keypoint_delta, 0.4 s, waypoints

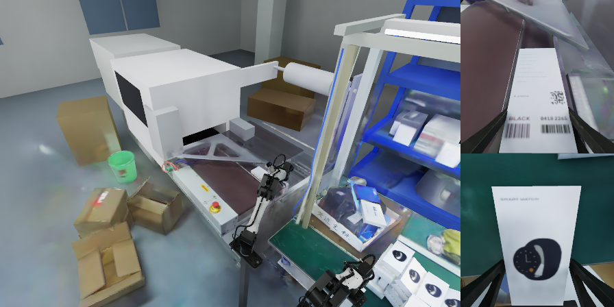R 555 1210 526, 18 98 12, 56 0 -83, 94. L 271 1156 1303, -48 60 65, 79 -2 61, 81. Camera 1244, 0 59 81, 100 0 0

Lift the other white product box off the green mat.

R506511504530497476489497534 L459509565489503487522502518
